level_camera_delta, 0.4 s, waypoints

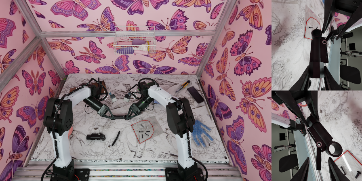R -40 756 403, -69 59 -43, 34 78 53, 40. L -147 770 410, 76 52 -39, 26 -79 -55, 30. Camera 884, 0 78 62, 100 1 0

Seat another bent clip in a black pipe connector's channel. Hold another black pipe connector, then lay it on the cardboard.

R531481508502498499501 L500500500500500500470
